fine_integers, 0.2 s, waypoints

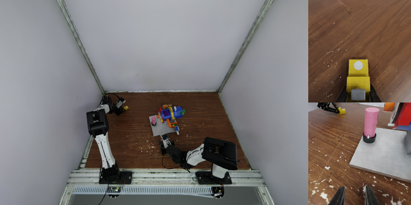R 222 14 54, 78 48 -40, 50 -86 -5, 31. L 533 345 18, 50 -50 -71, -70 -71 0, 28. Camera -130 49 910, 64 2 -77, 0 -100 -2
22214,1370,5380,-23151,-5843,-14974,3144,53256,34501,1845,24601,-10076,10214,2777

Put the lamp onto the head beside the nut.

22686,2718,7671,-22632,-6859,-15130,4410,53257,34523,3018,24587,-10072,10213,1462
